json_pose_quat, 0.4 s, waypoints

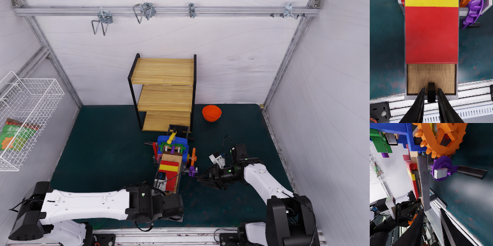R 203 -139 121, 3 88 -48, -9 -48 -87, 30. L 110 23 121, 41 -8 -91, -17 -99 1, 24. Camera -139 -67 873, 66 0 -75, -1 -100 0
{"right": {"position": [0.203, -0.139, 0.121], "rotation": [0.508, -0.860, 0.048, 0.012], "gripper": 0.030}, "left": {"position": [0.110, 0.023, 0.121], "rotation": [0.022, 0.973, -0.080, 0.215], "gripper": 0.024}}

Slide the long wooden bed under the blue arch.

{"right": {"position": [0.203, -0.139, 0.122], "rotation": [0.509, -0.859, 0.048, 0.012]}, "left": {"position": [0.114, 0.021, 0.121], "rotation": [0.019, 0.971, -0.079, 0.225]}}
